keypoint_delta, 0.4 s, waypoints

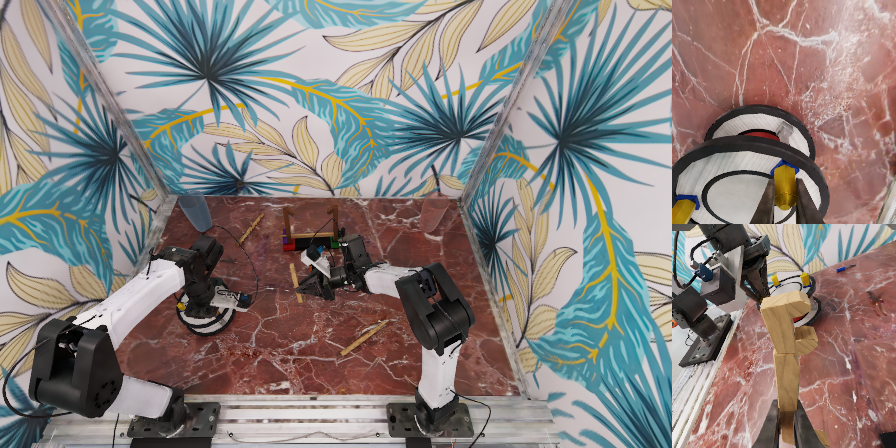R -82 791 408, -94 30 -15, -4 36 93, 11. L -309 804 347, 0 100 0, -6 0 -100, 14. Camera 911, 2 78 63, 100 -2 0

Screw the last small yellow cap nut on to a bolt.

R500500500499504510500495490 L500493500499501486501501517
